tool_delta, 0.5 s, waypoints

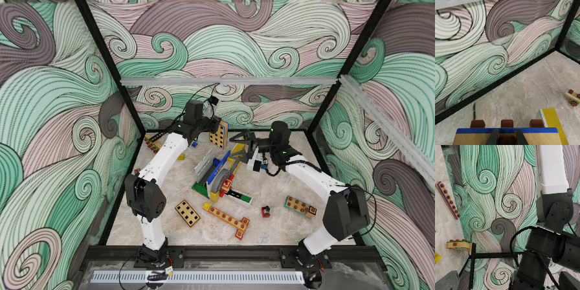R 53 532 434, -100 2 -9, -3 -100 7, 88. L -3 539 616, 56 41 72, 79 -2 -61, 14. Camera 876, -1 76 65, 100 1 0

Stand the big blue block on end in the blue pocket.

R500500500500500500499 L416481558509494492486
